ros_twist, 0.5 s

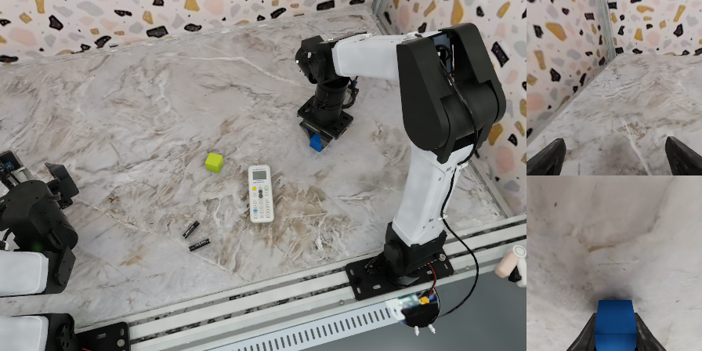R 316 -247 19, -2 2 -100, -81 -59 0, 29. L 314 351 101, 86 46 -21, 44 -89 -14, 94. Camera -126 -4 698, 49 -12 -86, -25 -97 0

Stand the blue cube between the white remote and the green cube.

right_twist: {linear: {x: 0.004, y: 0.002, z: 0.112}, angular: {x: 0.00, y: -0.01, z: 0.00}}
right_gripper: {position: 0.023}
left_twist: {linear: {x: 0.000, y: 0.000, z: 0.000}, angular: {x: 0.00, y: 0.00, z: 0.00}}
left_gripper: {position: 0.094}
